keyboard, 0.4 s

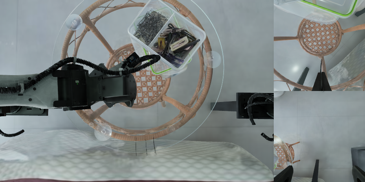R 449 387 274, 0 88 48, 100 0 0, 94. L -68 651 75, 25 94 24, 65 2 -76, 1. Camera 704, -2 100 7, 100 2 0

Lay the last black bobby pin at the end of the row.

L> d20 f1 s64 i2 e44 j6 x1
